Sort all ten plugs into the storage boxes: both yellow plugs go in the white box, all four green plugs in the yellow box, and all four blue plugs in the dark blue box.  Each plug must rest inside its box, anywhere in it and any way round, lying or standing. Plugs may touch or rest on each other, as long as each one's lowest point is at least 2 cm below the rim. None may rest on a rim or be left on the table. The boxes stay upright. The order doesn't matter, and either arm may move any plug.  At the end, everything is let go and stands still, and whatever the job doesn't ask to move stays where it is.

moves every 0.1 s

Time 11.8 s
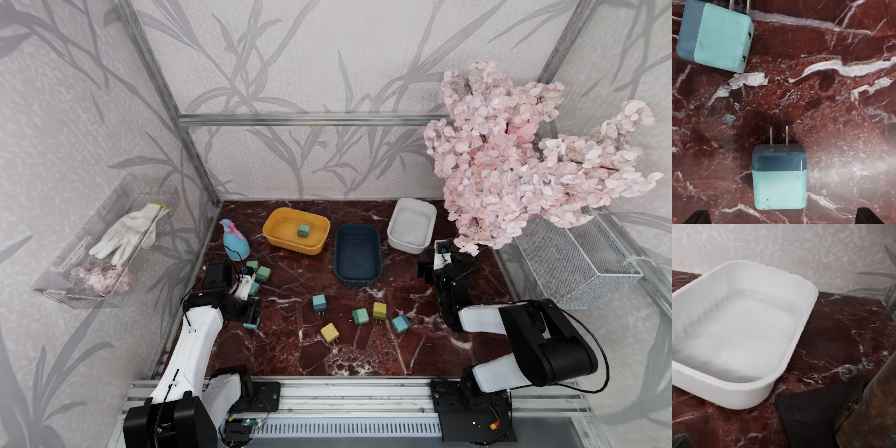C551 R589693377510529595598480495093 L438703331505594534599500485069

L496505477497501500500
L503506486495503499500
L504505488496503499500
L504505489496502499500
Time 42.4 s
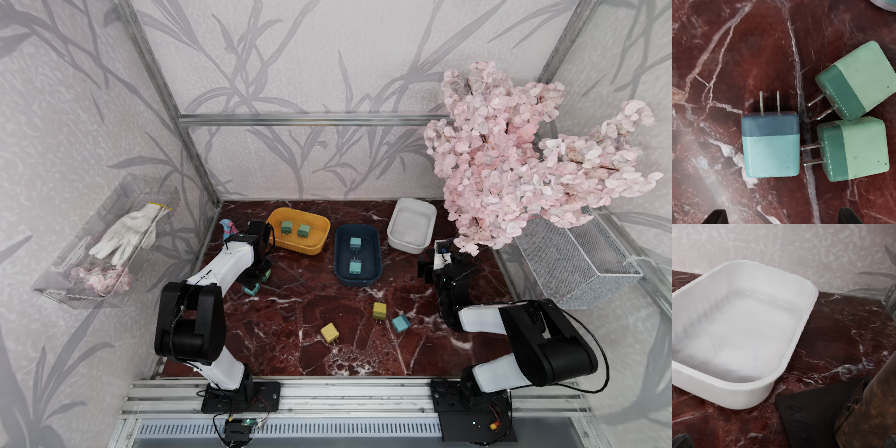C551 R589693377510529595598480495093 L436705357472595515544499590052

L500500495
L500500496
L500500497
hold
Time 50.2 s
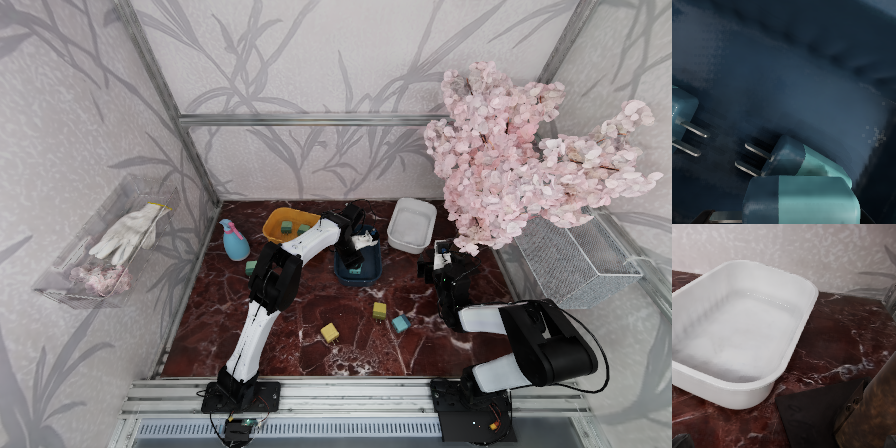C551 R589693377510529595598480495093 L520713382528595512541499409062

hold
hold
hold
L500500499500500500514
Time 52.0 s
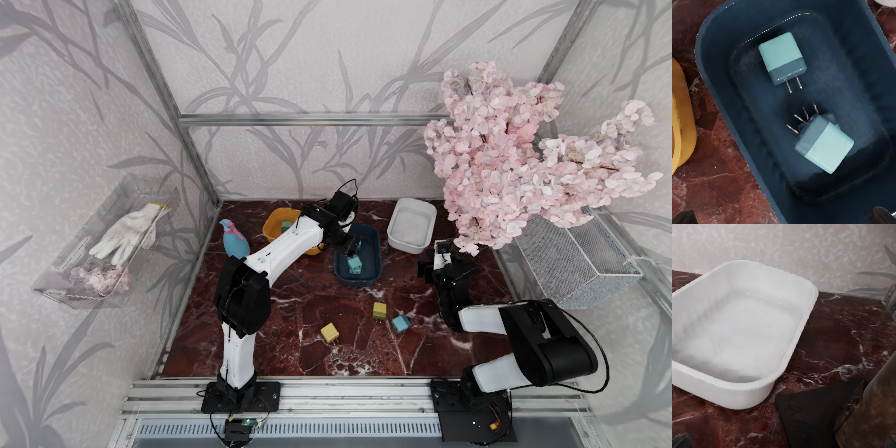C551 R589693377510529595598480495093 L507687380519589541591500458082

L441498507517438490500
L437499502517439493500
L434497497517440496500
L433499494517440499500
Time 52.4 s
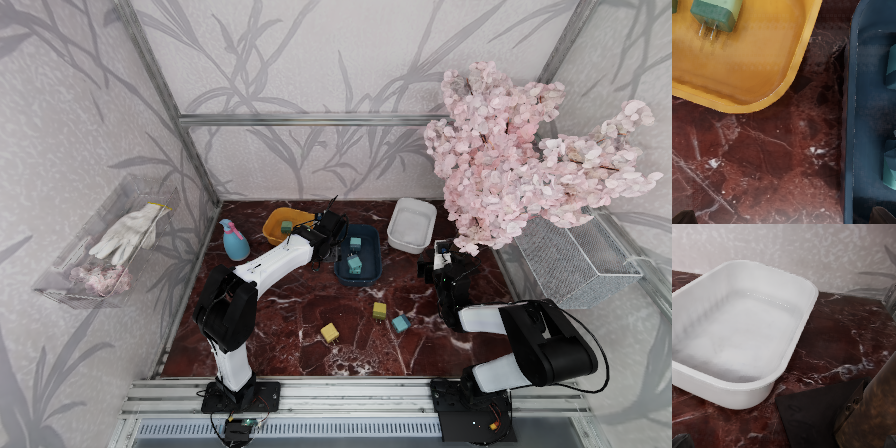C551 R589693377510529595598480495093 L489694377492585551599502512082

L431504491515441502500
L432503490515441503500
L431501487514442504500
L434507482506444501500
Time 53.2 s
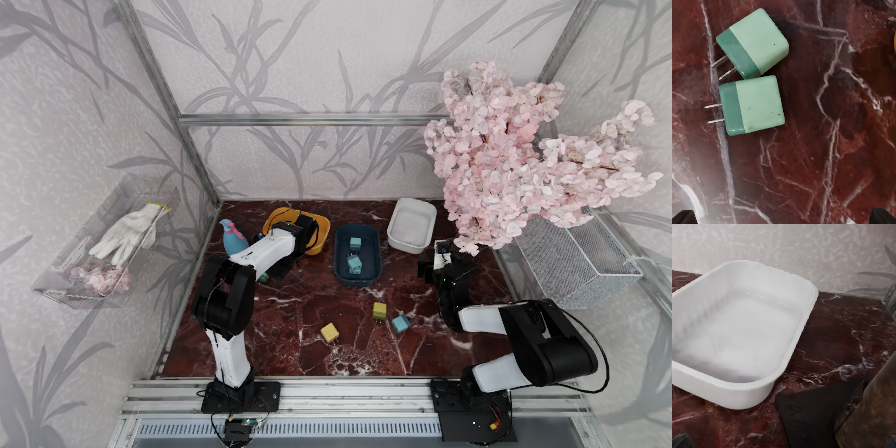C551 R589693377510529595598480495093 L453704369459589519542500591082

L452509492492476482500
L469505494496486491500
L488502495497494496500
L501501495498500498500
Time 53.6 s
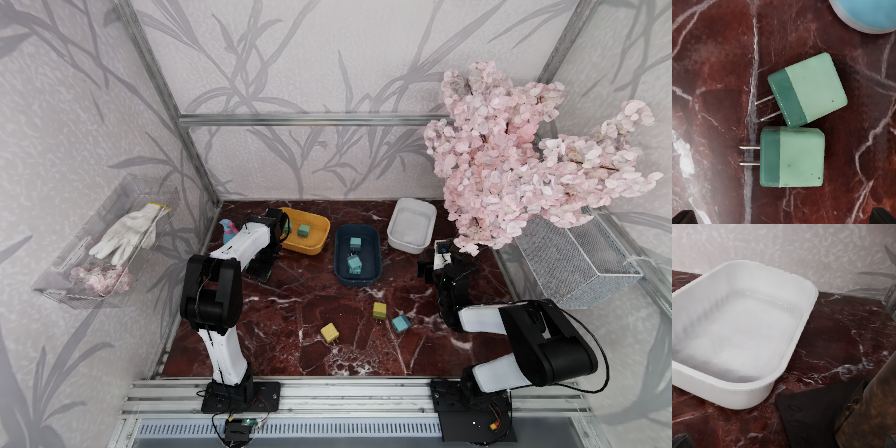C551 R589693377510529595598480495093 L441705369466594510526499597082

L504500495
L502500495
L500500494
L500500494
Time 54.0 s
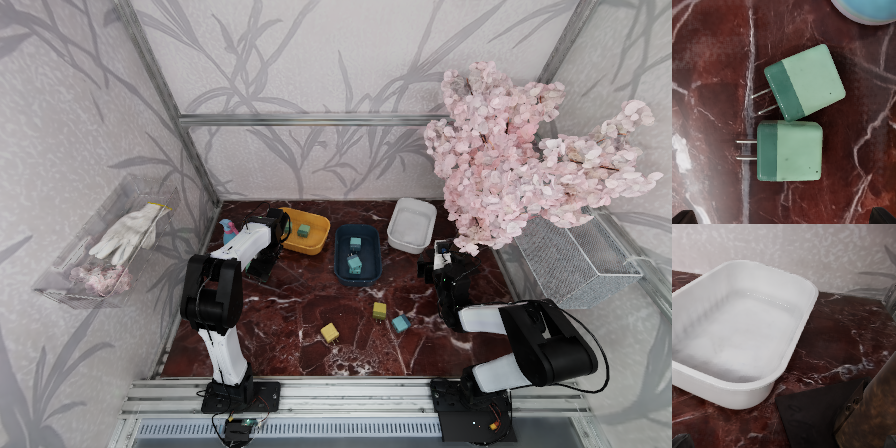C551 R589693377510529595598480495093 L442706369468594510526499596082

L499499494
L499498496
L499498497
L500498498
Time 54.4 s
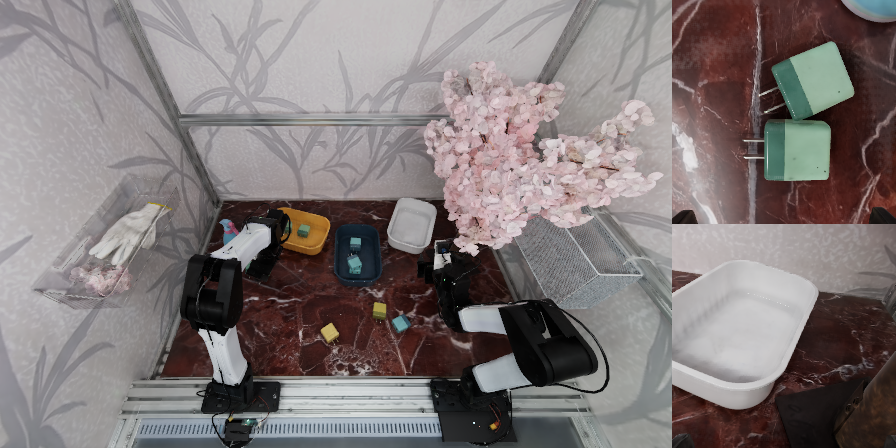C551 R589693377510529595598480495093 L442706368468594509526500596082

L500498499
hold
L500498500
L500498500
L500498501
L500498501
L500498501
L500498501
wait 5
L496509508504500507505
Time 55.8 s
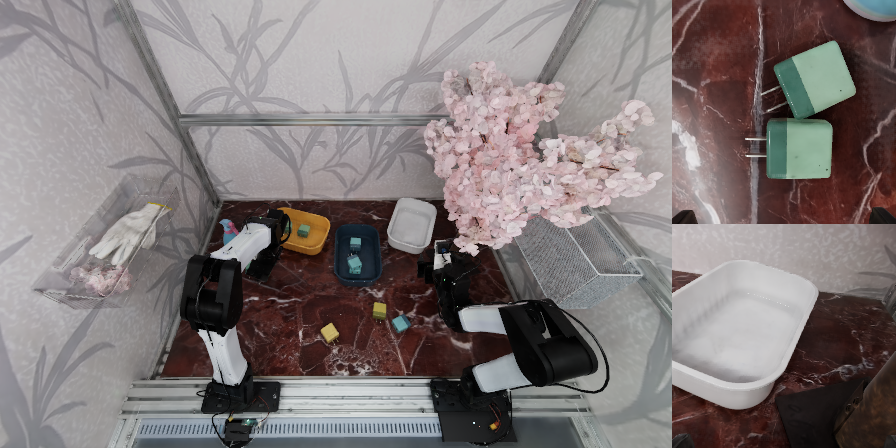C551 R589693377510529595598480495093 L442706367467594509527501596083

L493518515509501514505
L490527514508502513500
L488532513505502510500
L487534512503501505500
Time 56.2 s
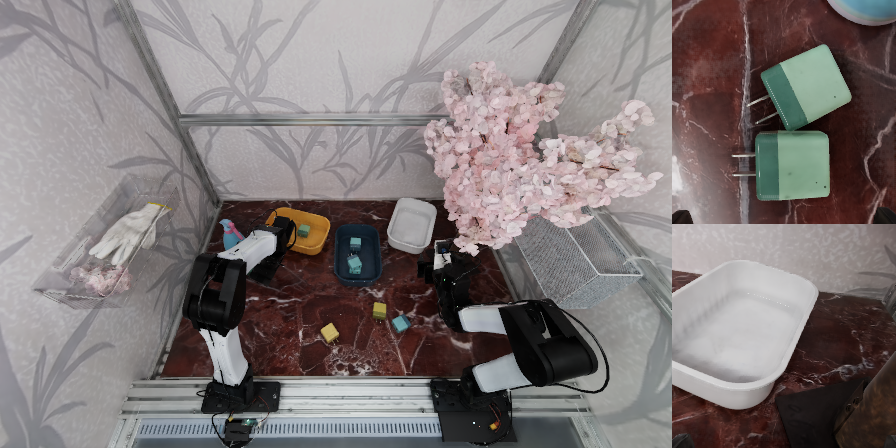C551 R589693377510529595598480495093 L442711369460590515531498595087

L487536510501500502500
L486532504499499501500
L487527501497498501500
L491520501
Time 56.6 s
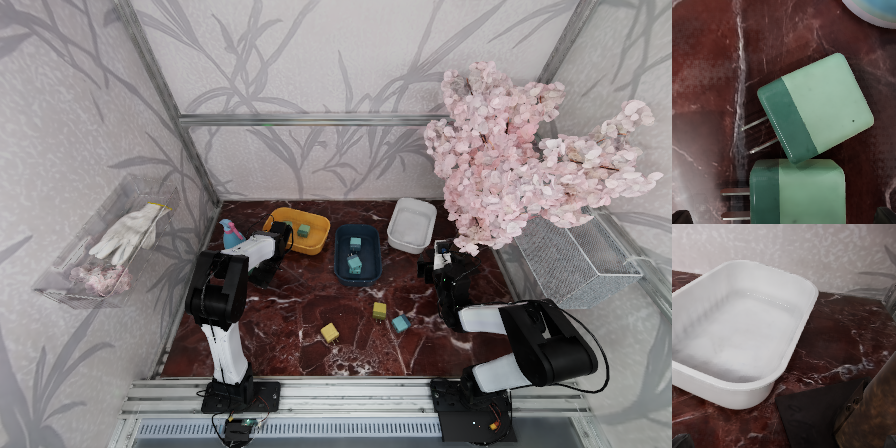C551 R589693377510529595598480495093 L439718369459590514530499595087

L494516501
L495513501
L495512500
L495512500
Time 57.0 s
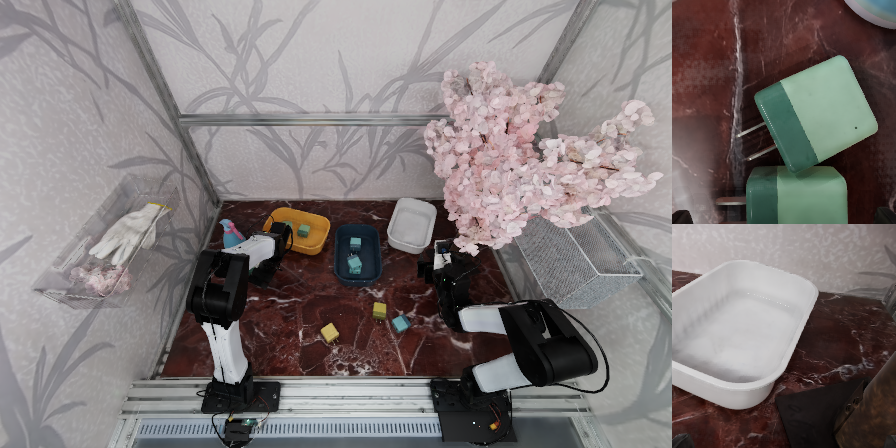C551 R589693377510529595598480495093 L438719370459590514530499595087

L496510500
L498507499
L499502500
hold
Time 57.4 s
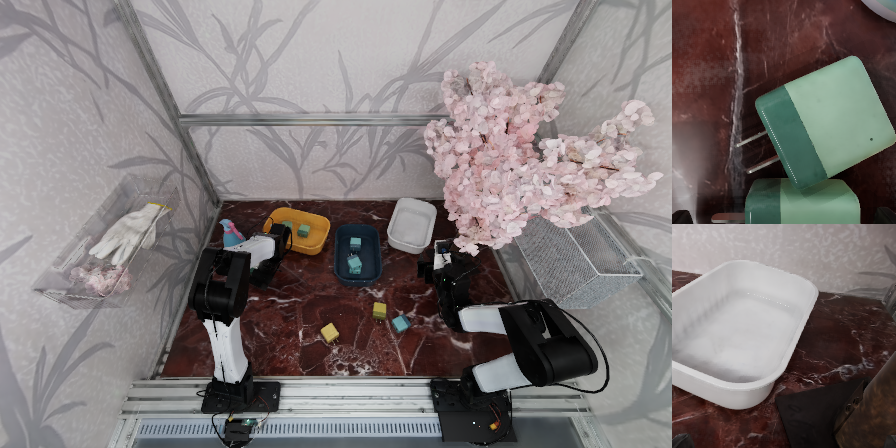C551 R589693377510529595598480495093 L437721369459590512529501596087

hold
hold
L500500500500500500462
L500500500500500501462
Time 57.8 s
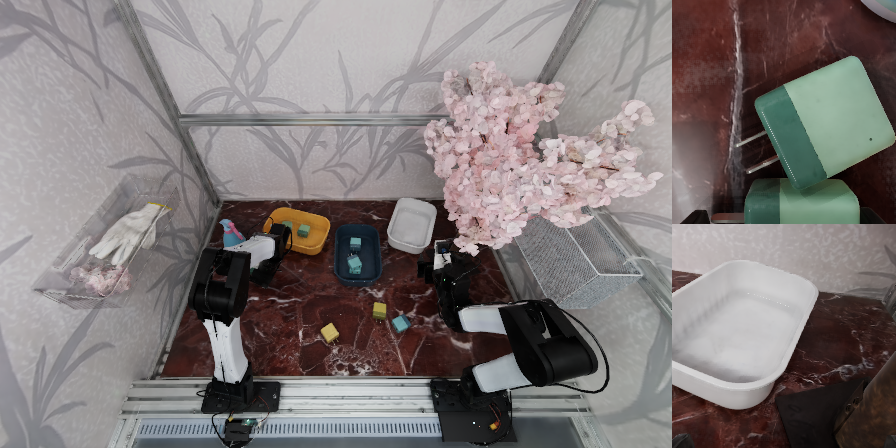C551 R589693377510529595598480495093 L438721369459590512529501596066

L500500500500500501479
L500500500500500500488
L500500500500500500488
L500500500500500500488
L497479493503500511490
L494458486506500522490
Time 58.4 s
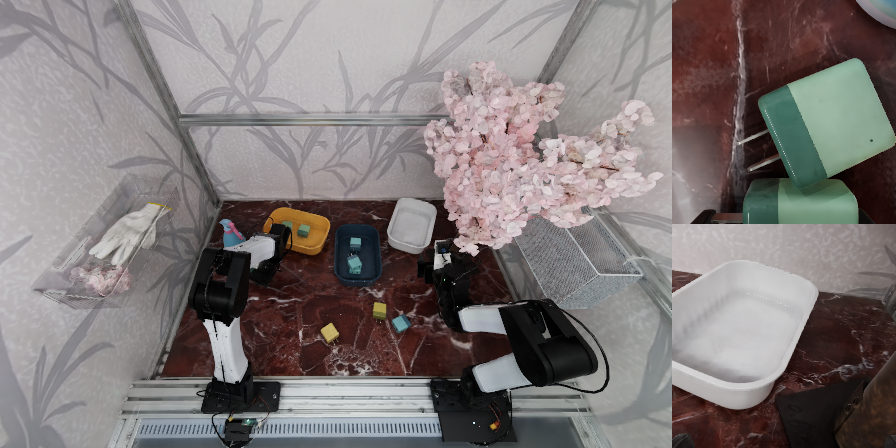C551 R589693377510529595598480495093 L437721369455588512529502596062

L493435496514505538490
L496416511522510549490
L504427544519521537490
L511444568511529523490
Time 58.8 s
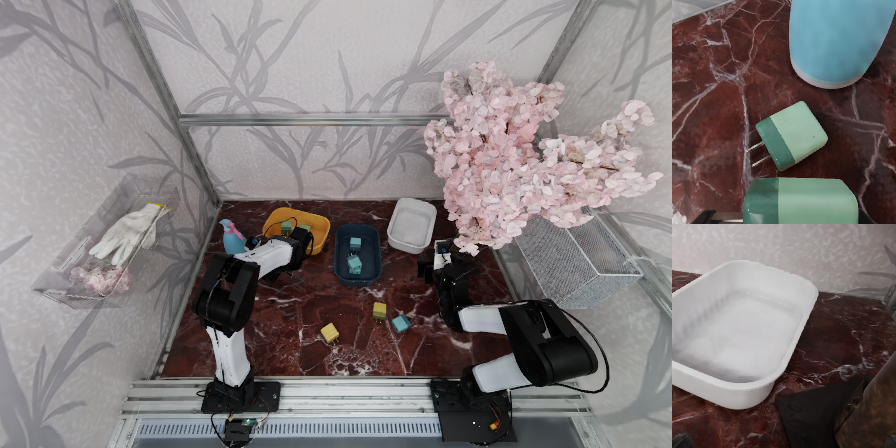C551 R589693377510529595598480495093 L439704373431565531545505589062

L521458585501537504490
L532465594494544492490
L535475586486545487490
L536483577481545484490
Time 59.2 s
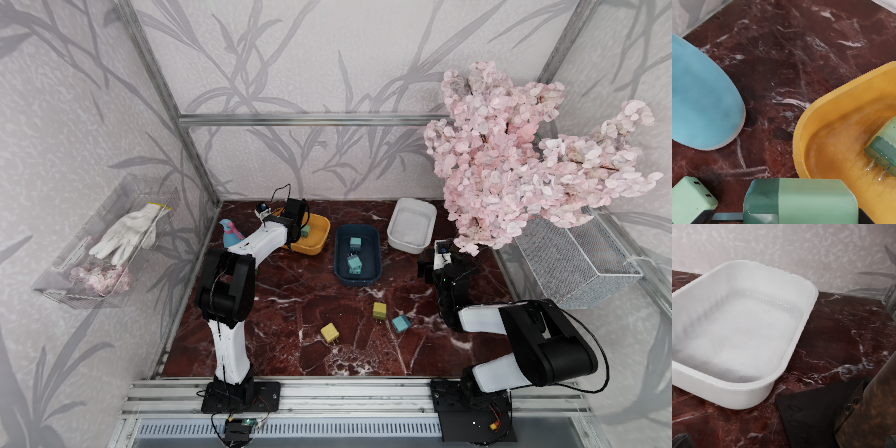C551 R589693377510529595598480495093 L444695396445568549569505572062

L532488563481539486490
L528492551481532488490
L528517545487532489490
L531539545492534488490
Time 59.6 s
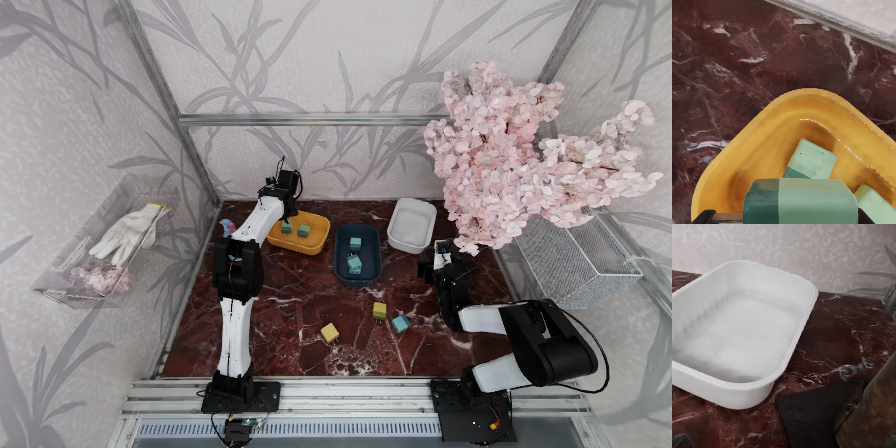C551 R589693377510529595598480495093 L451694420472581551590504543062

L520557526494522490490
L511556519497509491490
L506531511501502494490
L505510509504499497490
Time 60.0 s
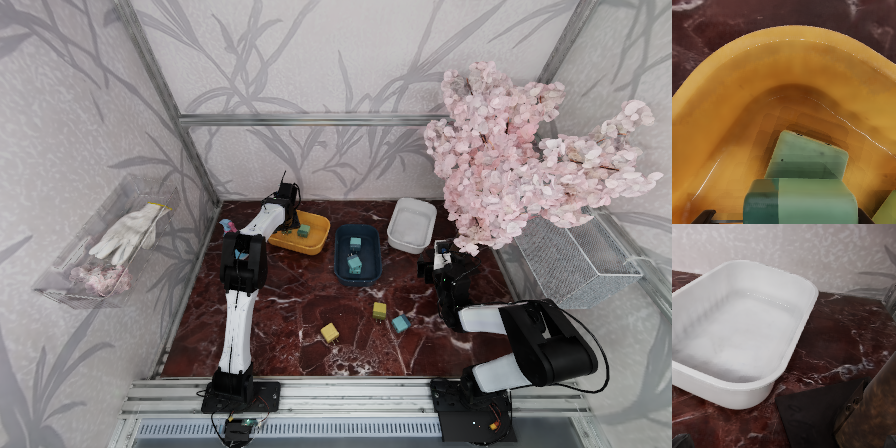C551 R589693377510529595598480495093 L452713421480588544594504533062

L505496510506499497490
L505496508505499497490
L505496507504499497490
L504496507504499497490
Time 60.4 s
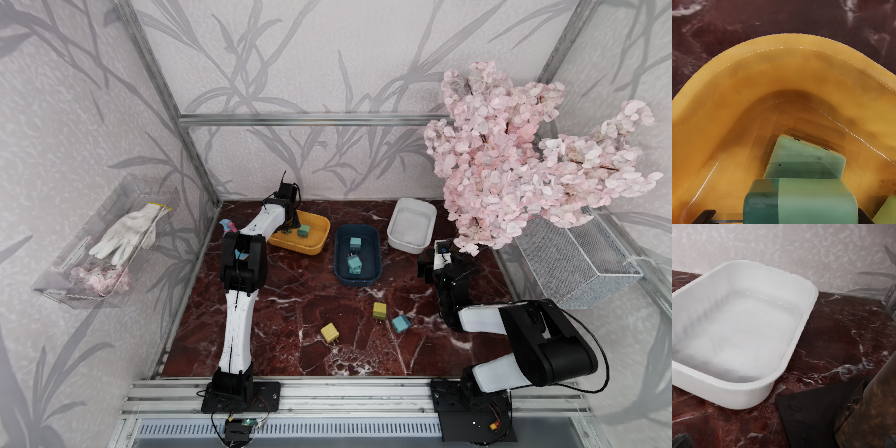C551 R589693377510529595598480495093 L452713422480587545594504533062

L505496507504500497490
L504496507504500497490
L504496506504500497490
L504496505503500498490
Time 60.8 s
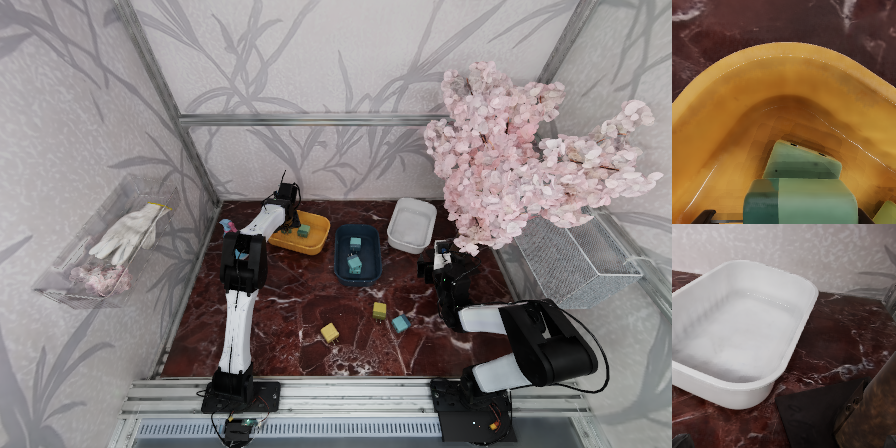C551 R589693377510529595598480495093 L453713423481586547594502534062

L504496503
L503497502
L502497501
L502497501
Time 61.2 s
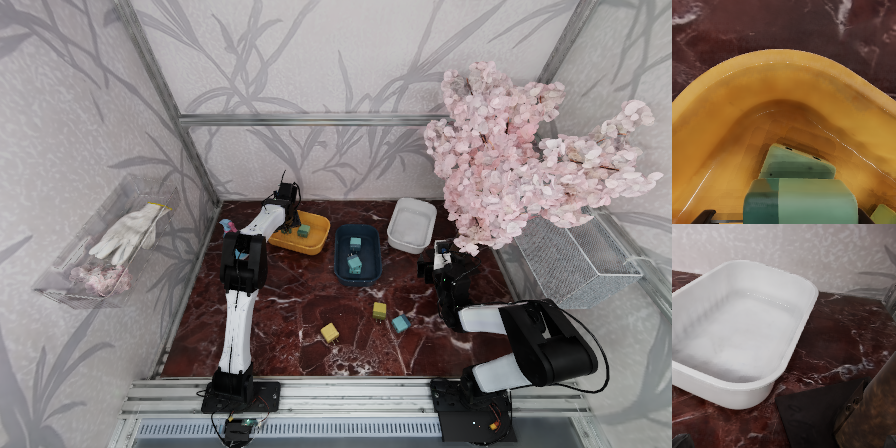C551 R589693377510529595598480495093 L453713423482586548594501534062

L501497500
L501497500
L500497500
L500497500
L500498500
L500498500
L499498500
L500498500
L500498500
L500498500
L499498500
L499498500
L500498500
L500498500500500500514
L500498500500500500511
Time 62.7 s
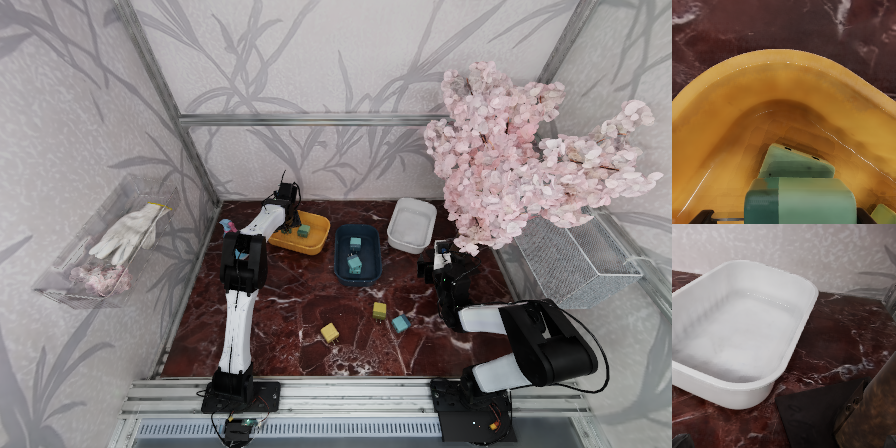C551 R589693377510529595598480495093 L453713423482586548594501534068

L500498500500500500508
L500498500
hold
hold
L499478494498500501500
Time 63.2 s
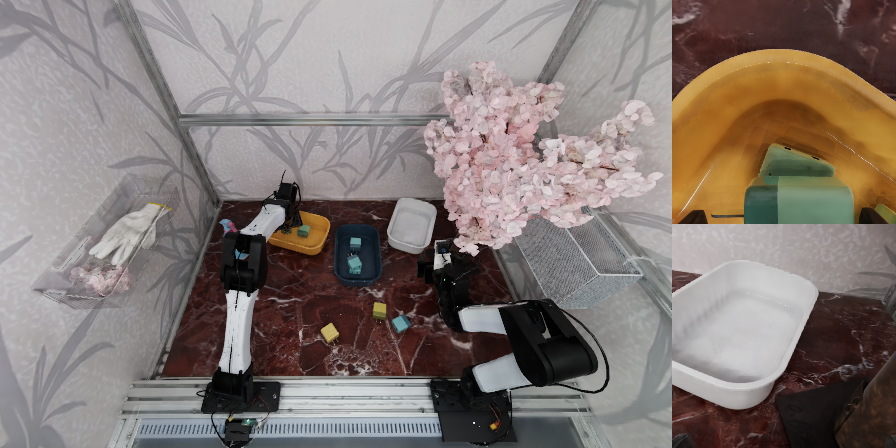C551 R589693377510529595598480495093 L453713423482586547594501534073

L497458487496501501500
L492439474497505504500
L487428460499509507500
L484441447502512509500
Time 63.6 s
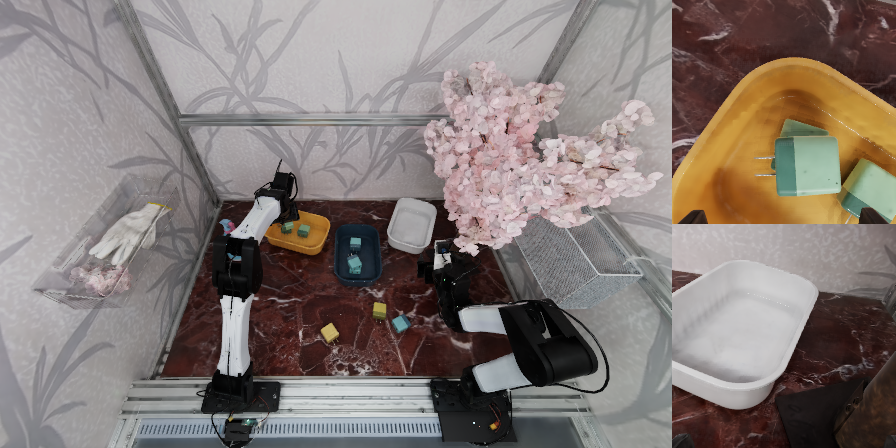C551 R589693377510529595598480495093 L452695416482586548595503530073

L480463441503514511500
L476490433500515513500
L474503431499516515500
L473506426499517516500
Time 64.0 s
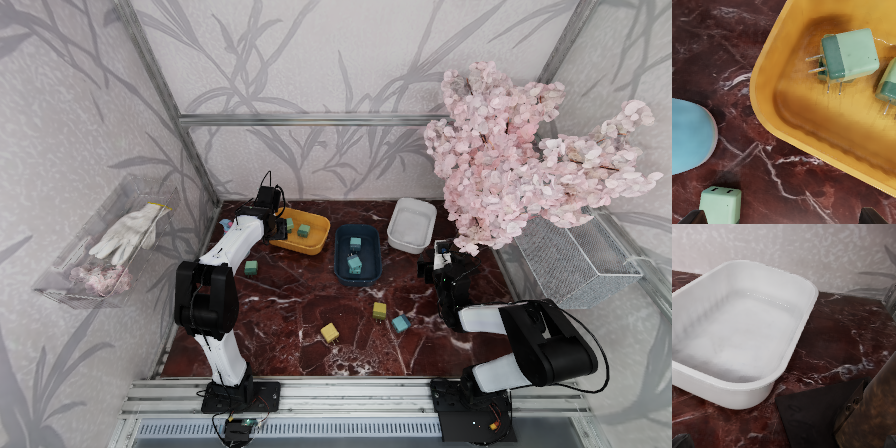C551 R589693377510529595598480495093 L446689390481585549598514515073

L474502423499517515500
L473509442504518514500
L471519462508518514500
L473543487503511510500
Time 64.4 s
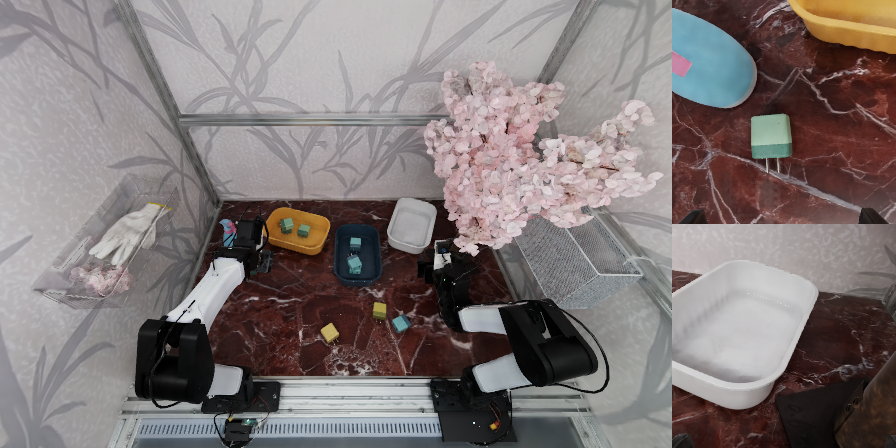C551 R589693377510529595598480495093 L438690369478582553597524502073

L478559505497505506500
L489542515498503502500
L495525514
L500508509503502500500
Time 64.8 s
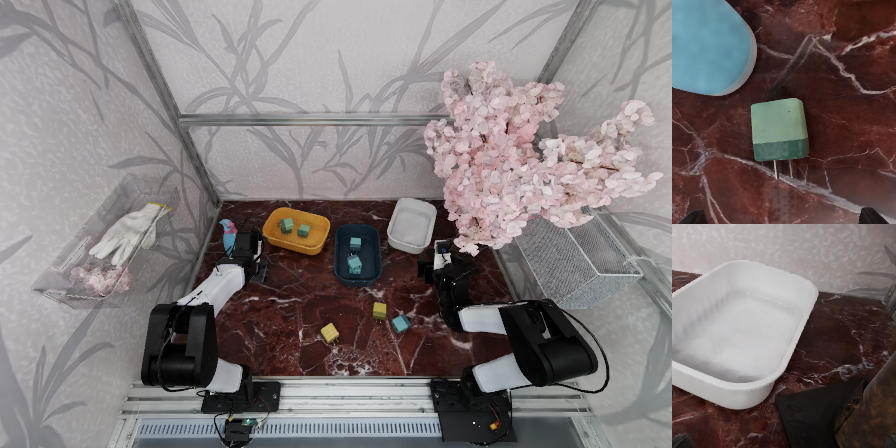C551 R589693377510529595598480495093 L432704368476583550596529497073

L500504507503501500500
L500506503
L500507501
L500508500
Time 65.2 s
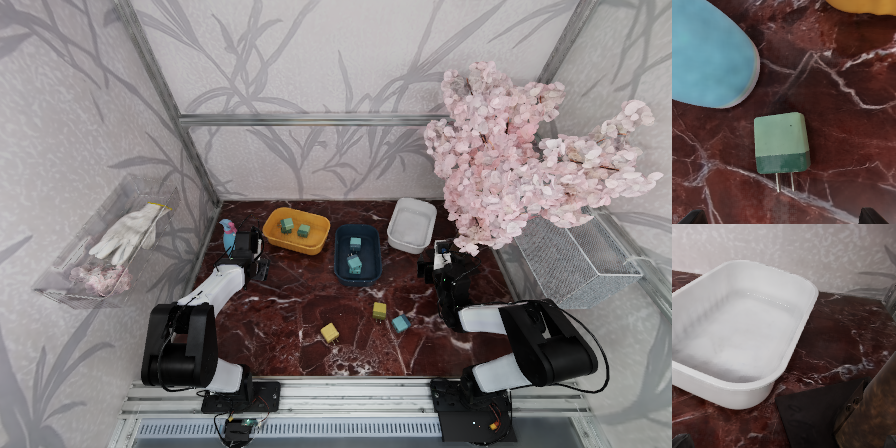C551 R589693377510529595598480495093 L432703370476581553595530498073

L500507499
L500506499
L499504499
L499502499
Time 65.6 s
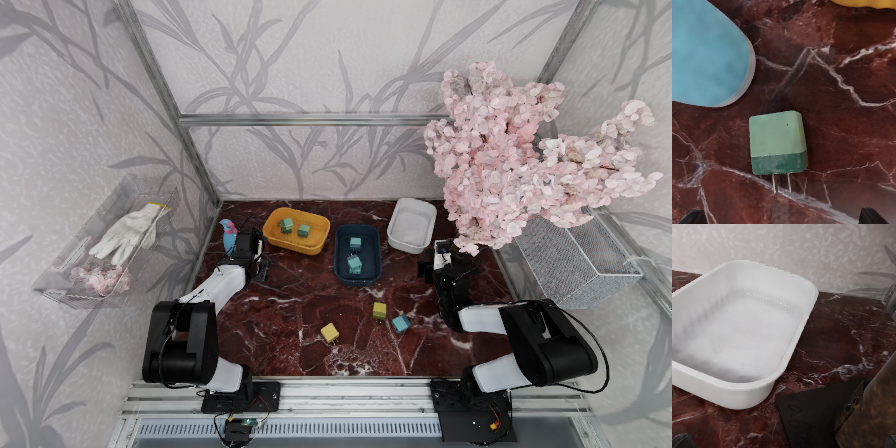C551 R589693377510529595598480495093 L432705370476582552596530497073

hold
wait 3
L498506511502506500500
L496512523504511500500
L493517527504510500500
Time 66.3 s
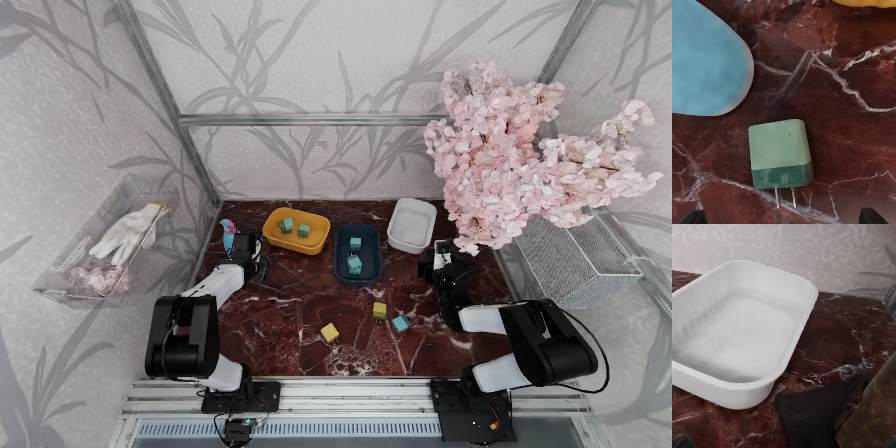C551 R589693377510529595598480495093 L431708373478582553595529494073

L493518527505507500500
L495515526505503500500
L495515525505501500500
L496516517502500500500
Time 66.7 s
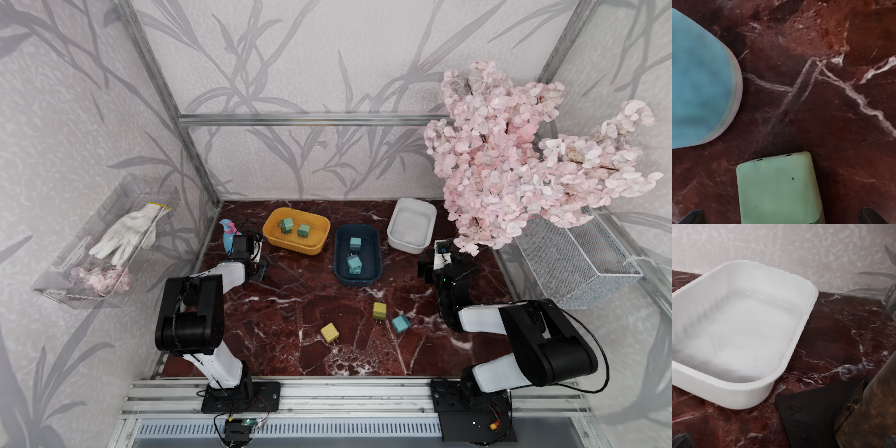C551 R589693377510529595598480495093 L428717378480582553595529491073

L497514510500499500500
L499504508
L500497508
L500497506
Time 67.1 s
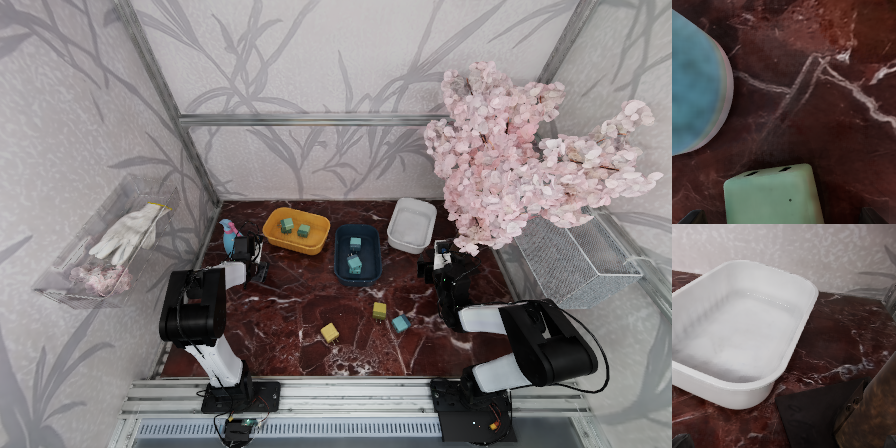C551 R589693377510529595598480495093 L428720378480582553595529491072

L500497505
L500497505
L500497505
L500497505
L500497504
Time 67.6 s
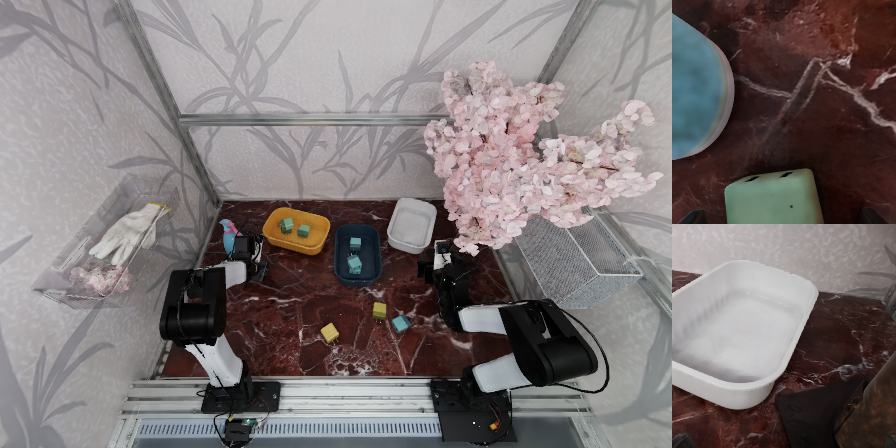C551 R589693377510529595598480495093 L428720379480582553595529491072

L500497503
L500498502
hold
hold
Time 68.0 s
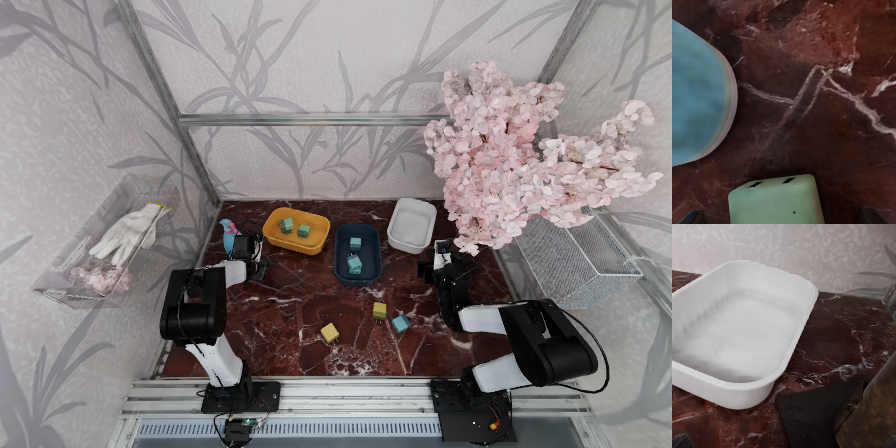C551 R589693377510529595598480495093 L428719380480582554595529491072

hold
L500500500500500500460
L500500500500500500460
L500500500500500500474
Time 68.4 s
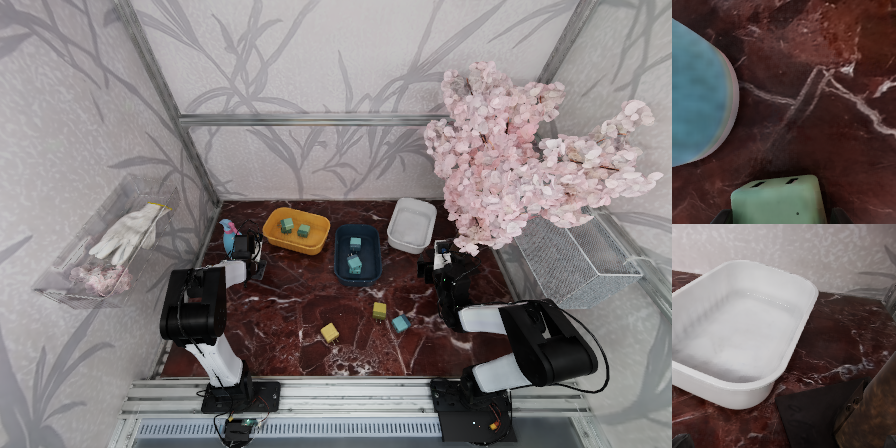C551 R589693377510529595598480495093 L428719380480582554595529491045

L500500499500500500484
L500500499500500500484
L500500499500500500484
L508481492499500500490
L516462486498500500490
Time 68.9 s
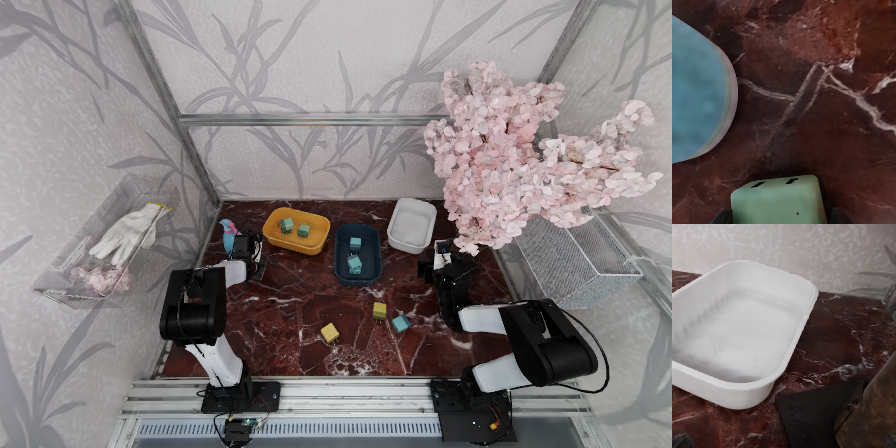C551 R589693377510529595598480495093 L428719379480583552595529491045

L530448487495505500490
L541440494493510500490
L549448514495514500490
L552460527495516500490
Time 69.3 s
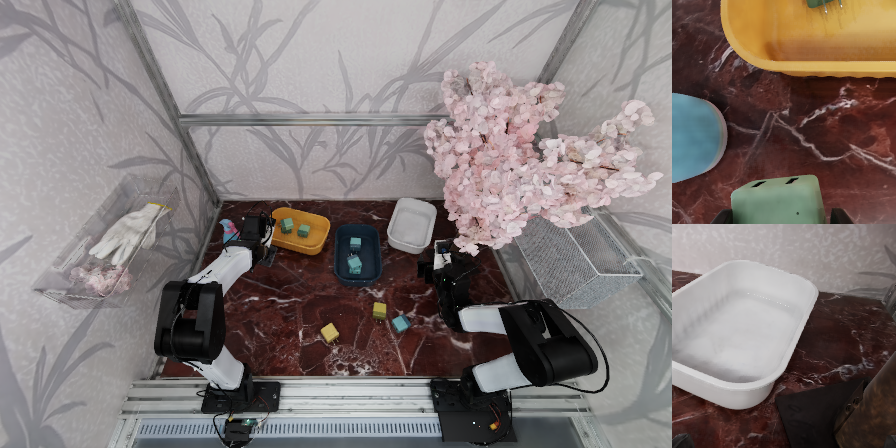C551 R589693377510529595598480495093 L443699384487582555594529480045

L553476539495518500490
L553488548495520501490
L552500552495520501490
L552504554496520501490
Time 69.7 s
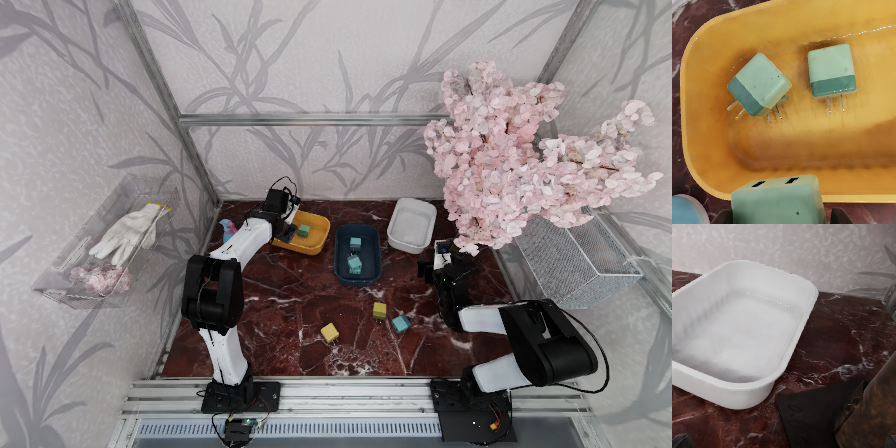C551 R589693377510529595598480495093 L460693403497583556588528463045

L549516557501518500490
L546526557505516500490
L528540538504509500490
L512544525505503499490
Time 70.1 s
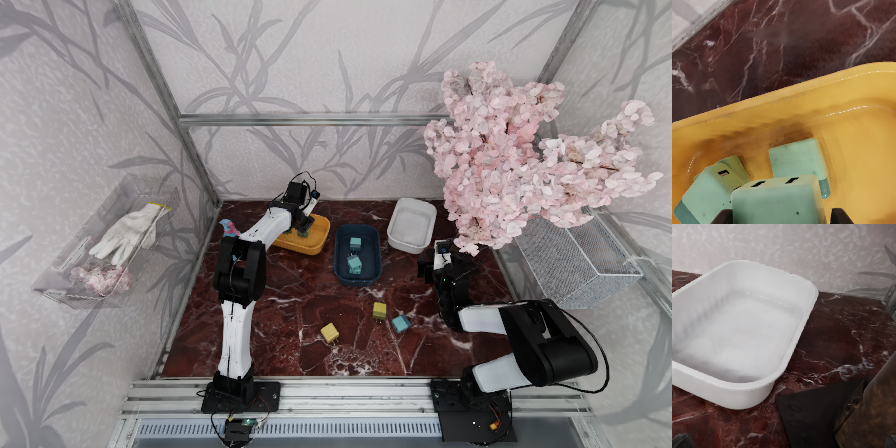C551 R589693377510529595598480495093 L473704419504582556583529452045

L502532508502500499490
L499521499500500500490
L499510499
L499507500
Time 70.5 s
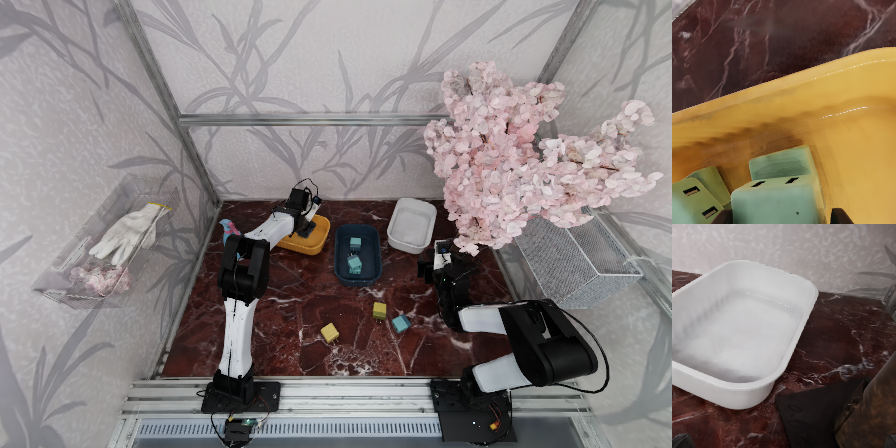C551 R589693377510529595598480495093 L473709419504583556583529452045

L499506499
L499506499
L499506499
L499506499
L499506499
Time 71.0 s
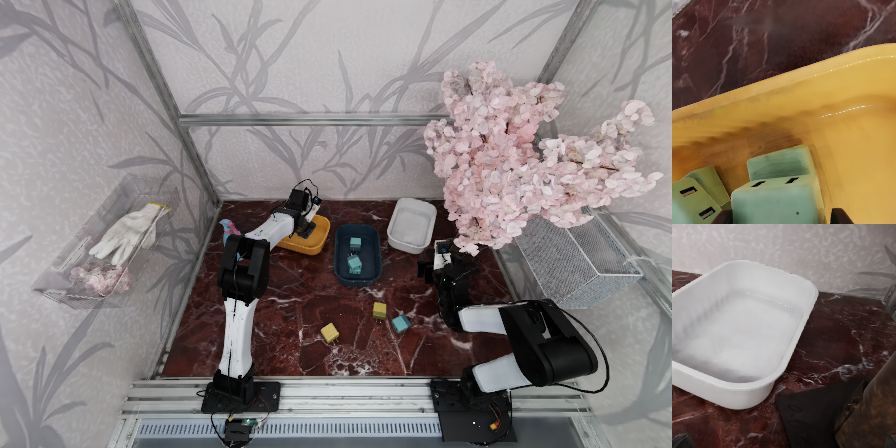C551 R589693377510529595598480495093 L473710419504583556583529452045

L499504500
L499502501
hold
hold
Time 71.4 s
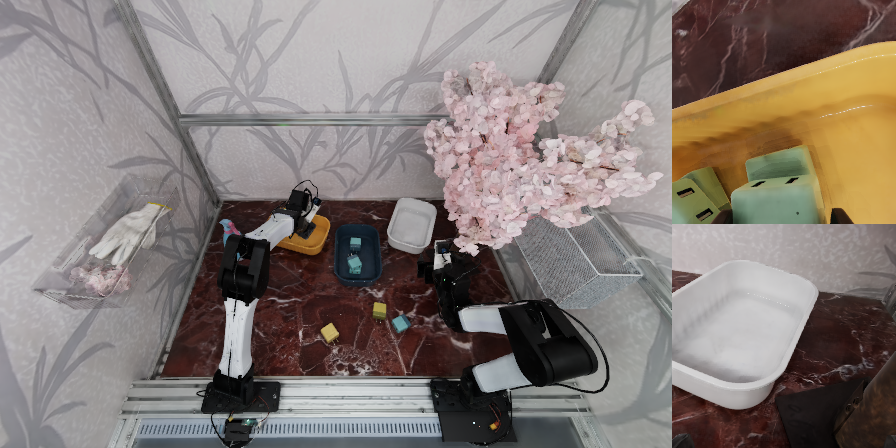C551 R589693377510529595598480495093 L473711419504582557583529452045

hold
hold
hold
hold
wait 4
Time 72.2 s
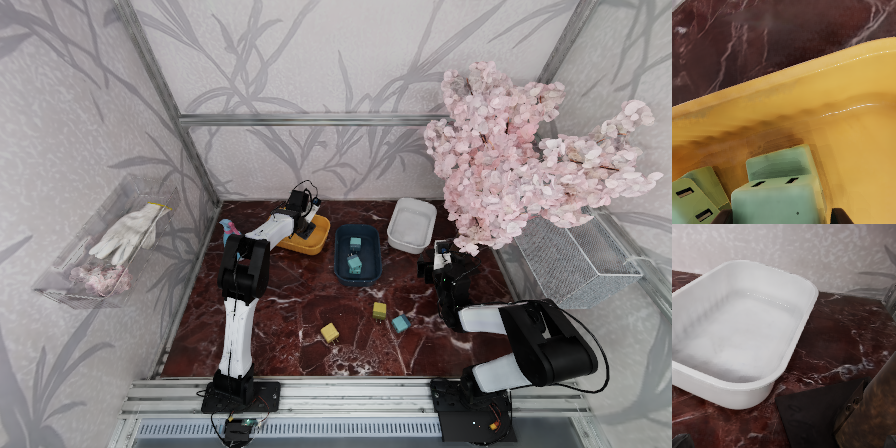C551 R589693377510529595598480495093 L473711419504583556583529452045

L501499500500500500514
L501499500500500500511
L501499500500500500509
hold
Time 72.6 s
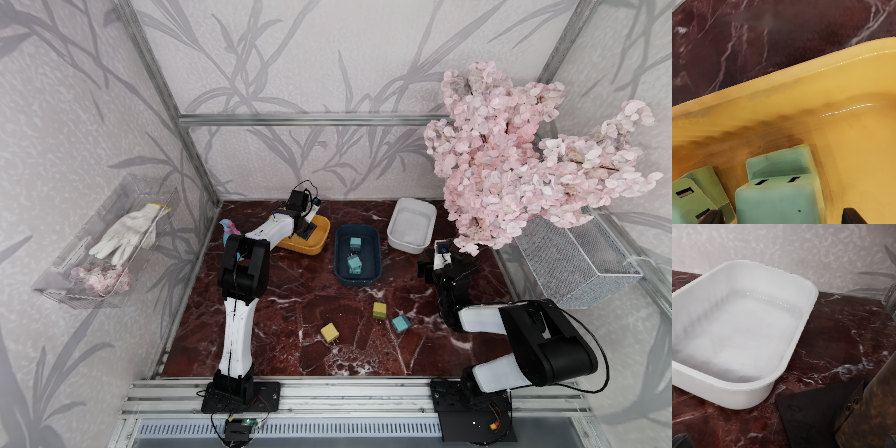C551 R589693377510529595598480495093 L473711419504583556583529452056

hold
hold
R496509486491506501476 L495482490499500499500
R492518472482512501476 L489464480497499499500
R484516465479513502487 L478453458496496495500
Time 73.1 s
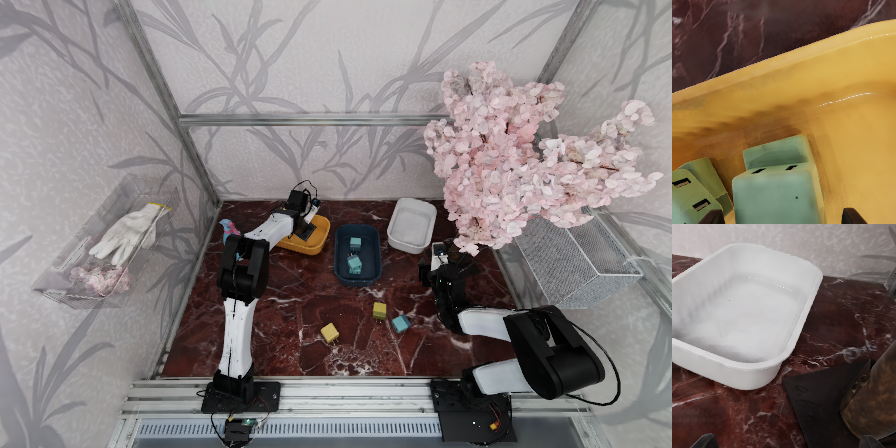C551 R585695373512536592598481494069 L471710416504584554583527451056

R484512465479512502500 L468442441497493491500
R487512466478512502500 L461448426498489487500
R488514465477512502500 L460460422497487485500
R487515464476512502500 L462478418495487484500
